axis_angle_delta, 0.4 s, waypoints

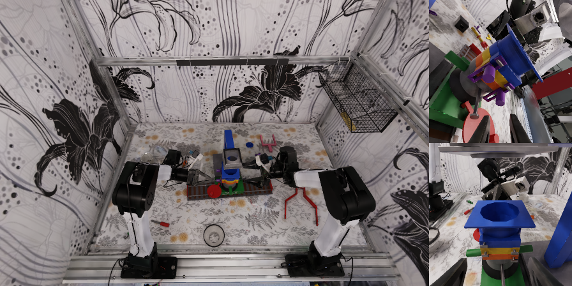R 323 -77 145, 2 99 -14, 100 -2 -3, 70. L 312 84 122, -13 -98 -13, -59 -2 81, 23. Camera -129 58 897, 64 0 -77, -1 -100 -1

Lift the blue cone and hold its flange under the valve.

right position: 0.0 -0.2 0.9; rotation: 0.45 -0.89 0.10 1.8; gripper: 7.1
left position: 0.0 0.0 -0.1; rotation: 0.43 -0.89 0.11 0.5; gripper: 2.3
